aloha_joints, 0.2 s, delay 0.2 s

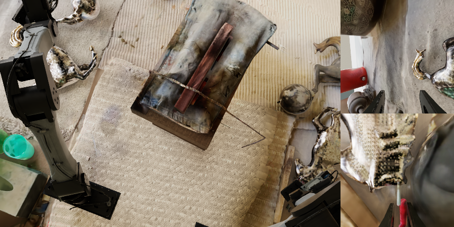R joints -39 118 31 16 -3 -9, 235 -399 18, 29 -16 -95, -49 -87 0, 20. L joints 32 127 87 -4 -28 51, 435 590 196, 28 74 -61, 2 -65 -76, 49. Camera 24 -43 1229, 25 9 -96, 35 -94 0
[0.567, 2.224, 1.517, -0.062, -0.489, 0.892, 0.54, -0.681, 2.061, 0.542, 0.275, -0.055, -0.165, 0.21]

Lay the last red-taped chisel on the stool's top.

[0.567, 2.224, 1.517, -0.062, -0.489, 0.892, 0.55, -0.681, 2.061, 0.545, 0.275, -0.055, -0.165, 0.00]
